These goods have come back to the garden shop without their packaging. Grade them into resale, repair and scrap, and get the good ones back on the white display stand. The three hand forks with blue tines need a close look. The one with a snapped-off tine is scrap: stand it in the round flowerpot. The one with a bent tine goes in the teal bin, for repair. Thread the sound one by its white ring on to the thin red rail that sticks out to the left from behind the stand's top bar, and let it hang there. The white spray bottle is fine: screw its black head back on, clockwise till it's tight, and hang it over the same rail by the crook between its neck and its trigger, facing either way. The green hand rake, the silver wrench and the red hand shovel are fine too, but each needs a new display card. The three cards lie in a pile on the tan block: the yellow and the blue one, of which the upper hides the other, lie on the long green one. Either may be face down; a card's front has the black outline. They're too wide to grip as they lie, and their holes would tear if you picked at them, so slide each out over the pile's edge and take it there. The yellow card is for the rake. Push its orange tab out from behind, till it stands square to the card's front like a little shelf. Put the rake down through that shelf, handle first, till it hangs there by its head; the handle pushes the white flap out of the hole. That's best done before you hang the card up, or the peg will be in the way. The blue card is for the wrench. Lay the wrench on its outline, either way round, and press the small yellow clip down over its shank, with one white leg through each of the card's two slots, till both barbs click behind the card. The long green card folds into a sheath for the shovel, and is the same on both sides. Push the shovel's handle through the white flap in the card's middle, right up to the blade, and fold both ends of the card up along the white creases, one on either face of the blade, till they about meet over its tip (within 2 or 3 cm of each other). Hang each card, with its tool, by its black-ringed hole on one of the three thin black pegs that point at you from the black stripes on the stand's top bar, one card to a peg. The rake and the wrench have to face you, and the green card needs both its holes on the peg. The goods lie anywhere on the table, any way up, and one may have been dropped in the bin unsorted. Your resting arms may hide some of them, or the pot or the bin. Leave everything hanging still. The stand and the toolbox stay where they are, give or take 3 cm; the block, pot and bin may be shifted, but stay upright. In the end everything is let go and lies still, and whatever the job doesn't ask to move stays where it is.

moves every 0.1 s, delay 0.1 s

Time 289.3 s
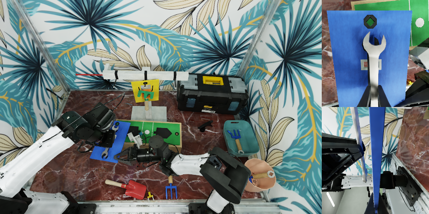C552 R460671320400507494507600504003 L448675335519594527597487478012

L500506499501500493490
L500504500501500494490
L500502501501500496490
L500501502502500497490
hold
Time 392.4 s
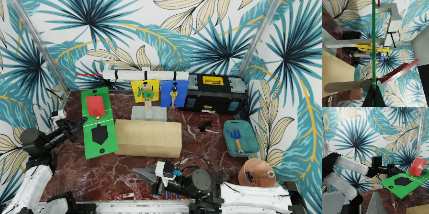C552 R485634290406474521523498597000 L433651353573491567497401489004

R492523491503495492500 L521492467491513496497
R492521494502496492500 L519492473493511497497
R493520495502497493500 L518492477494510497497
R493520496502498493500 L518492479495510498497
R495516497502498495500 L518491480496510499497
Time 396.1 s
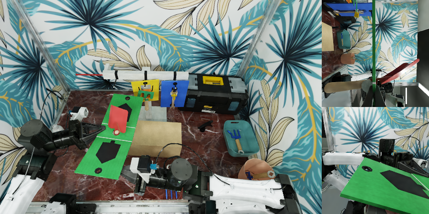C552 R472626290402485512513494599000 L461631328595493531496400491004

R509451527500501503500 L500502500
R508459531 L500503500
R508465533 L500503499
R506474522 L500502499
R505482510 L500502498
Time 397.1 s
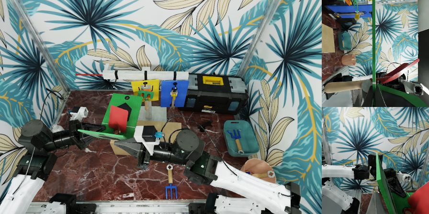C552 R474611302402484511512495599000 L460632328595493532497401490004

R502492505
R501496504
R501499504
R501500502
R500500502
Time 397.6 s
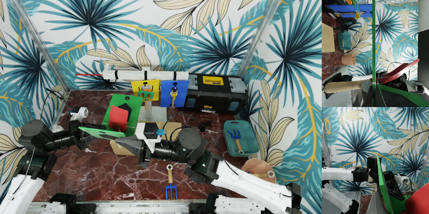C552 R475609303402482512513495599000 L460632328595494532496401491004

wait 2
R502496514
R504492527
R504492532
R503495525501497500500
R501498509501495500500
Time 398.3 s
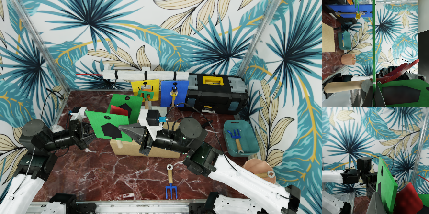C552 R476607313403482518519496598000 L460632329595494532496400491004

R499499499502495500500
R510500491502495500500 L500499498
R521502487501496500500 L500499498
R526506489501497499500
R525514490500496498500
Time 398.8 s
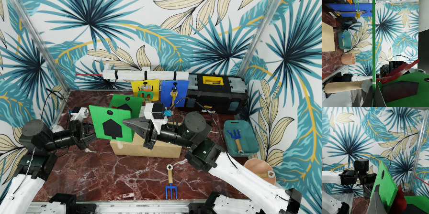C552 R481604316404480517519494598000 L461632328595494530496400491004

R513530504499494496500 L499499503
R504544518497493494500 L498499505
R500554533497493495500 L498499505
R499555538498491496500 L499499504
R500554540500490498500 L499499503
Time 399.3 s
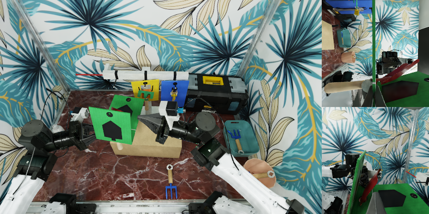C552 R488613326404482522523496597000 L461632327596494529496401491004

R501550538502489500500 L499499503
R502544533504489501500 L499499503
R502540528505490501500
R498529516505490501500
R493521506505491500500
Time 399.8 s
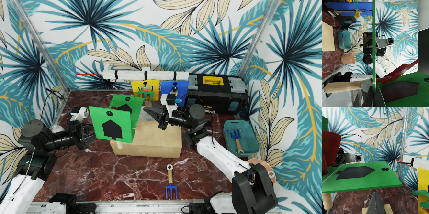C552 R490633350404483521522498598000 L461632328595494530496401491004

R481511497504492500500
R473505495503493500500
R474495495502494500500
R477489495502495499500
R487479495501497498500
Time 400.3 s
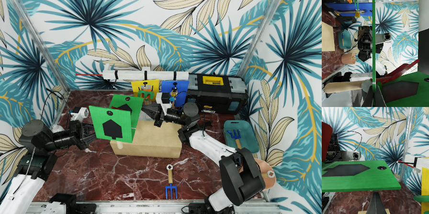C552 R485634353403480516517495598000 L461632328595494531496400491004

R491474495499498497500
R492469489499498497500 L500502499
R494462482500498498500 L501506498496502500497
R495458473 L501508497495502500497
R494457466502497500500 L501508497495502500497
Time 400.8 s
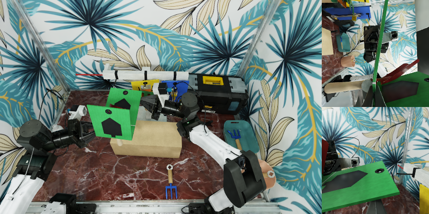C552 R483624354403482517518497598000 L460630329594492532496401486004

R493462461501497499500 L501508498495502500497
R493467458501497499500 L501508499496502500497
R492474454501497499500 L501507500496501500497
R492478451501496498500 L500505501
R492484449501496498500 L499503502
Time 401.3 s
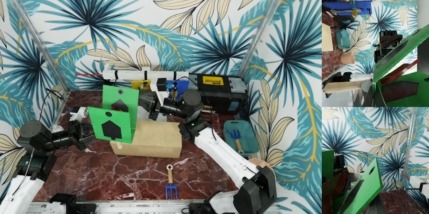C552 R481610343403481518519497598000 L461631327595493529496401489004

R492488448502496498500 L499501503
R493494451502496498500 L499499503
R494500456502496498500 L499498504
R495506469501497497500 L499498504502497500497
R495512480500497496500 L499498504502497500497
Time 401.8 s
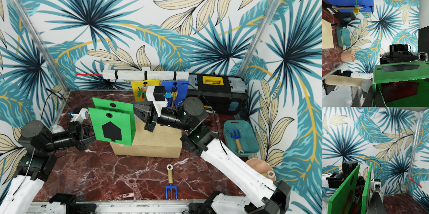C552 R479603328404479517518496598000 L461632326596493528496400491004

R506515487500496496500 L499498504502497500497
R517515488500494496500 L499498504
R524515487500494496500 L499497503
R524512486500493496500 L499497501
R513513485499492496500 L500497497
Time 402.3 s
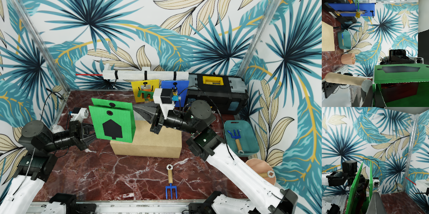C552 R485602328404478520522494597000 L461632328595494532496400492004

R503516487497492496500 L501497496502503500497
R496519489496492495500 L501497495502503500497
R495519491496493495500 L501497496502503500497
R496517492497494496500 L501497497502502500497
R496517493497495496500 L501497497502502500497
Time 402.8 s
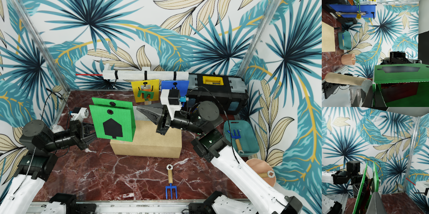C552 R488602326404478517519493598000 L461633329594494532496400493004

R497515494497496496500 L500497498
R498508495498497498500 L500497498
R499503495 L500498499
R500500497 L500498500
hold
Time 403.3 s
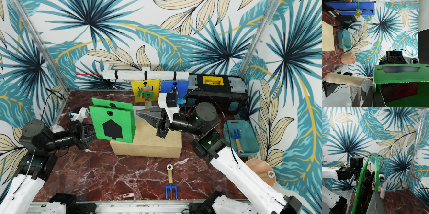C552 R488606325403482514515495599000 L461632328595493530496400492004

hold
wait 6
R500494492500501500540
R499489483499501500540
R499486478499501501540
R500483480500502501540
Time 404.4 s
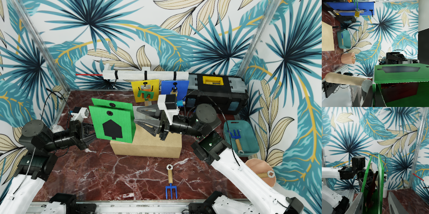C552 R487606322402483513513497599042 L461632328595493530496400491004

R502486490501503501539
R501490498501503500520
R491494504501503500500
R480494505
R473493505
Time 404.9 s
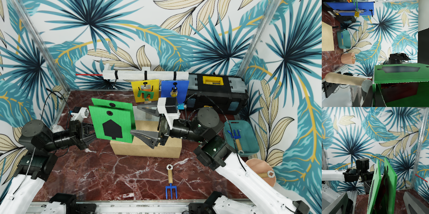C552 R486603317402482513514498599084 L461632328595493530496401491004

R472495508502502501500
R483493507503503501500
R493489505504503503500
R500485502505503503500
R501485500505502503500
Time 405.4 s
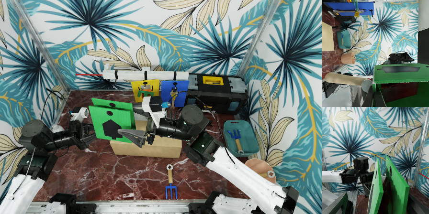C552 R478605319402485514514501599084 L461632328595493530496401491004

R500486499505501503500
R500488499505501503500
R500491500504501502500
R499494500503501502500
R499497501
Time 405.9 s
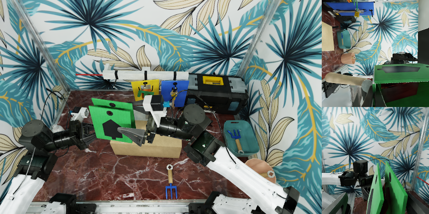C552 R479602319403482515515497599084 L461632328595493530496401491004

hold
hold
hold
R500501500499500499495
R500501500499500499495
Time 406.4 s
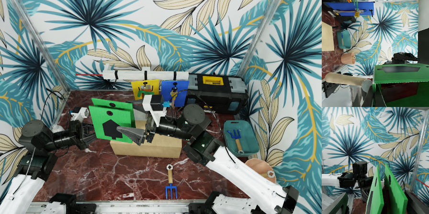C552 R478601319403481515516496599084 L461632328595493530496401491004

R500501500499500499494
R500502500499500499494
R500502500499500499494
R500502500499500499494
R500502500499500499494
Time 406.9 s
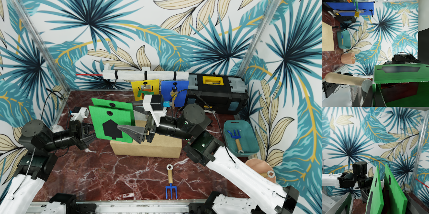C552 R478601319403481515516496599073 L461632328595493530496401491004

R500501500499500500494
R500501500500500500494
R500500500500500500494
R500500500500499500494
R500500500500499500494
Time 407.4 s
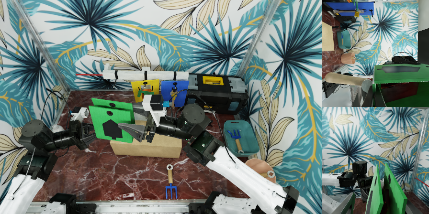C552 R478601319403482515516496599062 L461632328595493530496401491004

R500500499500499500494
R500500499500499500494
R500500499500499500494
R500500499500499500494
R500500499500499500494
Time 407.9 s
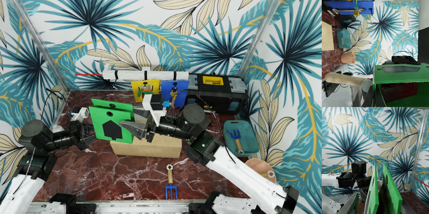C552 R478601320403482516517497598052 L461632327595493529496401490004

R500500498500499500494
R500500498500499500494
R500500498500499500494
R499500498500499500494
R499500498500499500494
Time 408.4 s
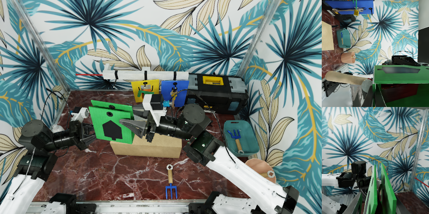C552 R478601320403482516517497598041 L461632327595493529496401490004

R500500498500499500494
R500500499500499500494
R500500499500499500494
R500500499500499500494
R500500499500500500494
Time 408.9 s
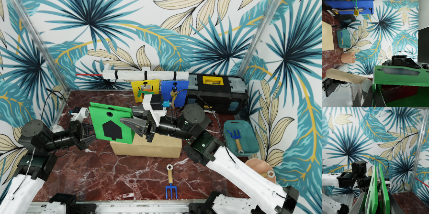C552 R478601319403482516516496599031 L461632327595493529496401490004

R500500500500500500494
R500500500500500500494
R500500500500500500494 L499501502
R500500500500500500494
R500500500500500500494
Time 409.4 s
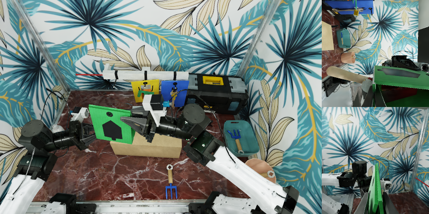C552 R478602319403482515516496599021 L461632327595493529496401490004

R500500500500500500494
R500500500500500500495
R500500500500500500495
R500500500500500500507
hold
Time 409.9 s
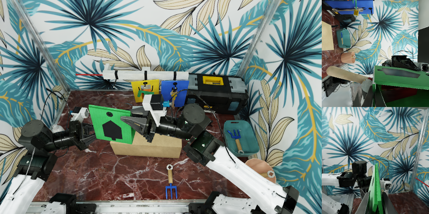C552 R478602319403482515516496599020 L461632327595493529496401490004

hold
hold
R500500500500500500520
R500500500500500500520
R500500501500500500513
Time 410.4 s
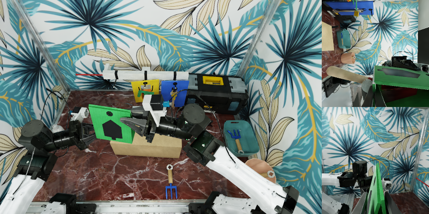C552 R478602319403482514515496599033 L461632328595493531496401491004

R500500502 L501500497
R500500502 L501500497
R500500502 L501500497
R511500500 L501500497
R520500498 L501500497
R519500496 L501500497
R522502495 L502500497
R518506496 L502500497
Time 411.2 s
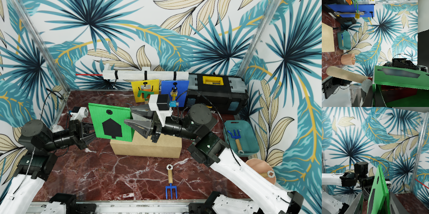C552 R483599318403480514515495599040 L460632328595493532496400491004

R517511498 L502500497
R515511499498501498500 L501500497
R511511500498501498500 L501500497
R509511501498501498500 L501500497
R508511502497501497500 L501500498
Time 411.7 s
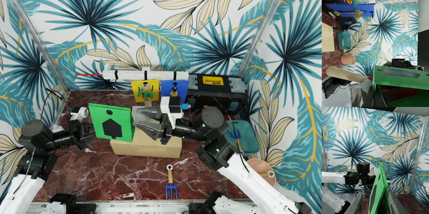C552 R489599316403479513514494599040 L460632328595493531496400491004

R509511502497502497500 L501500498
R510511501497502498500
R509511501498501498500
R506511502498501498500
R503510504497501498500
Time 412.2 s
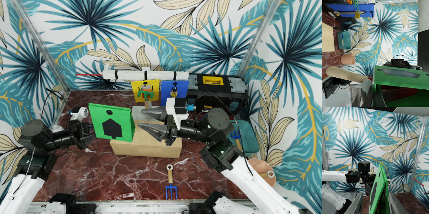C552 R492599315403479513514493599040 L460632328595493531496400491004

R501510503497501498500
R501510504497502498500
R501510505497502498500
R501510505497502498500
R501509504498502499500
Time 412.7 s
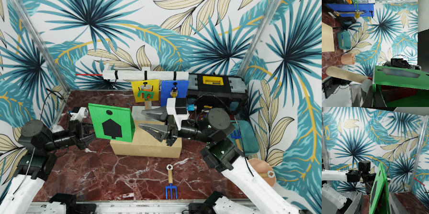C552 R492600315403480512514494599040 L460632328595493531496400491004

R501506503
R501502502
R501498502
R501498501
R501498501
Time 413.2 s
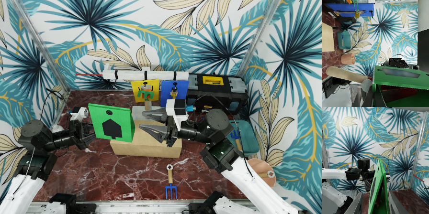C552 R492602316403482513514496599040 L460632328595493531496400491004

hold
hold
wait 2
R505498501500503501500 L498508507497499500497
R511498502500505502500 L495515514494498499497
R513498502500506502500 L493524524489496498497
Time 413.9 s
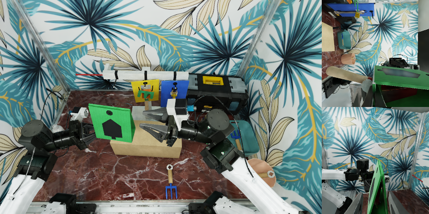C552 R493601316403481515516496599040 L460633328595494531496400492004

R511500503500505501500 L490528531487495497497
R506502503500504501500 L490526531486495497497
R502504504 L489525530487495496497
R500505503 L489523528488495496497
R499502502 L489523530488494496497
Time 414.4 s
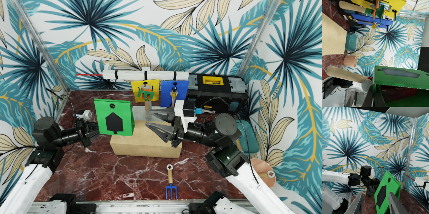C552 R497601316405479521522495597040 L457646339593498537494401510004

R499502501 L491517524490496496497
R499502501 L491518525490495496497
R499502501 L490519526490495496497
L490518525490495497497
L491516525491495497497
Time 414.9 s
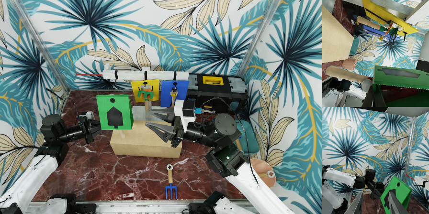C552 R497601317405479521523496597040 L454655349591501542490404525004

L493511522494496498497
L494506518496496498497
L494502518498497499497
L495497518500497499497
L496495519501497499497
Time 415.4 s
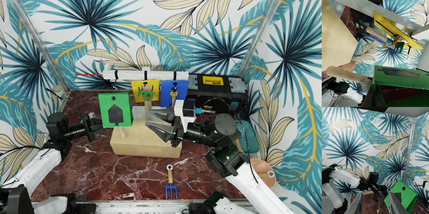C552 R497601317405479521523496597040 L453662355590504544488407534004

L496492517502497499497
L496490516503497499497
L496490516503498499497
L497491518502498500497
L497491518
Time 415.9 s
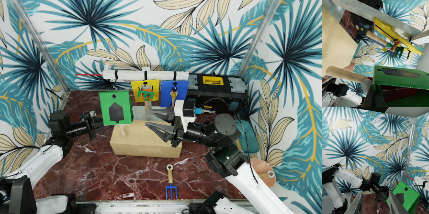C552 R497601317405479521523495597040 L453663358590504544487407534004

L497491514
L497493510
L497494508
L497494508
L497495507
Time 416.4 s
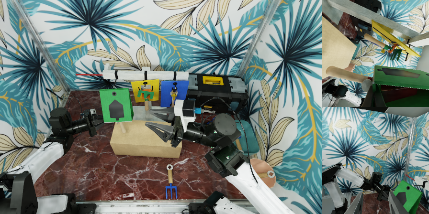C552 R497601317405479521523496597040 L453661361589504544487407534004

L498497504
L498499502
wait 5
L500498502
L499496505
L499495506
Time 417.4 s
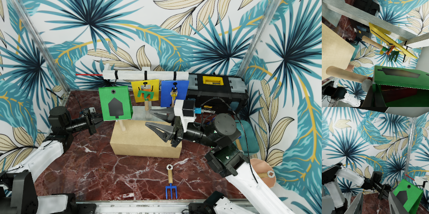C552 R497601317405479521523496597040 L452660363589503546487407533004

L499495506
L499498503
hold
L500503499
L501503498
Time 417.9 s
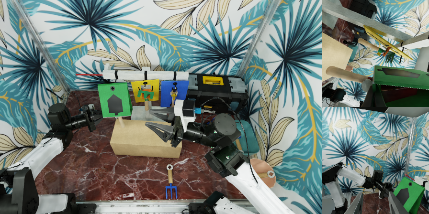C552 R497601317405479521523496597040 L451658365588503547486406531004

L501503498
L501503498
L501503498
L501502498
hold
hold
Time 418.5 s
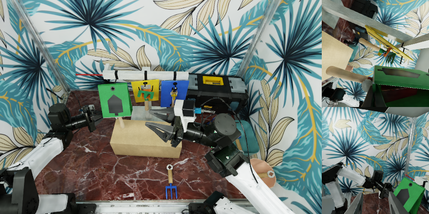C552 R497601317405479521523496597040 L451659365588503547486406533004

hold
L501502499
L501504499
L501504499
L501503499
L501503499
L501503499
L501503499
L501502499
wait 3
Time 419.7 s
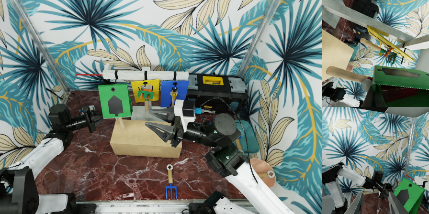C552 R497601317405479521523496597040 L452659365589503546486407533004

L500501503500498500497
L500502506500496501497
L500502509500494501497
L500503511500492501497
L499503512500491502497
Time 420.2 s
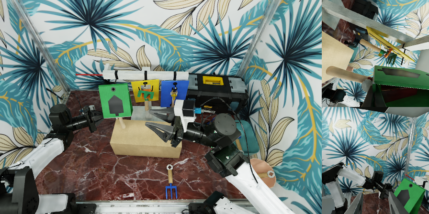C552 R497601317405479521523496597040 L452660366588503548486406532004

L498503513499490502497
L497502513499490502497
L497502513499490502497
L497502513499490502497
L497503513499490502497
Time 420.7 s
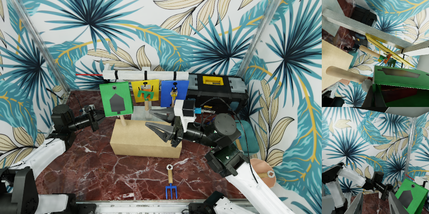C552 R497601317405479521523496597040 L452661369584505554486406530004

L496503512499491502497
L496502509498492501497
L496502508498494501497
L496502507498495501497
L496502506498495500497
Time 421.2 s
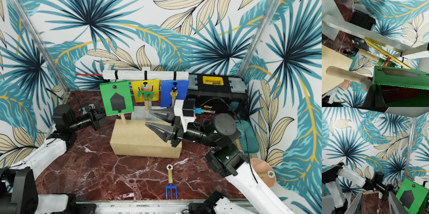C552 R497601317405479521523496597040 L452661371582505557486405529004

L496502506498495500497
L497502505498496500497
L497502504498497500497
L498501503
L498500502
